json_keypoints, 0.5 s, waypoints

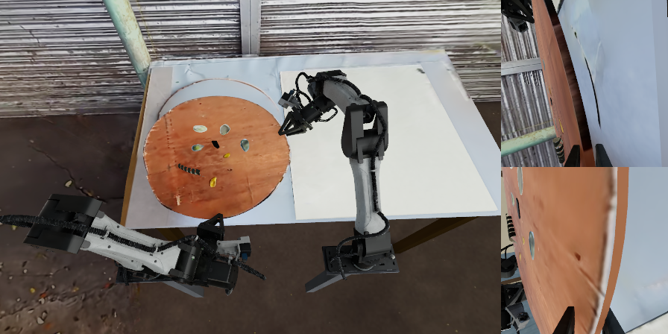R 409 -105 79, -27 78 -57, 30 -49 -82, 21. L 110 106 85, 87 -28 -41, -38 15 -91, 13. Camera -151 24 860, 48 -1 -88, -4 -100 0
{"right": {"points": [441.8, -197.8, 147.1, 402.9, -94.5, 95.7, 415.3, -114.9, 62.0]}, "left": {"points": [6.0, 140.0, 134.8, 103.8, 108.6, 70.6, 116.2, 103.6, 100.4]}}

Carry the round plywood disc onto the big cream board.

{"right": {"points": [428.3, -268.6, 190.9, 412.8, -164.7, 131.9, 420.2, -174.6, 116.1]}, "left": {"points": [51.3, 122.3, 136.6, 145.6, 74.2, 79.0, 151.5, 68.3, 97.1]}}
